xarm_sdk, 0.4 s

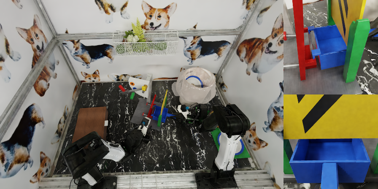R 365 -135 62, 34 92 -21, 94 -34 0, 17. L 275 29 103, 79 -53 -33, -56 -83 -1, 28. Camera -128 69 894, 63 -1 -77, -3 -100 -1
right.set_servo_cartesian([365.3, -134.8, 62.2, -179.2, -77.8, 69.1])
right.set_gripper_position(153)
left.set_servo_cartesian([274.9, 28.8, 103.4, -178.9, -71.0, -35.0])
left.set_gripper_position(254)

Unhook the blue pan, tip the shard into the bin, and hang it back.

right.set_servo_cartesian([371.3, -131.9, 65.2, -182.6, -77.9, 72.2])
right.set_gripper_position(0)
left.set_servo_cartesian([275.0, 28.9, 103.3, -178.9, -71.0, -35.1])
left.set_gripper_position(253)
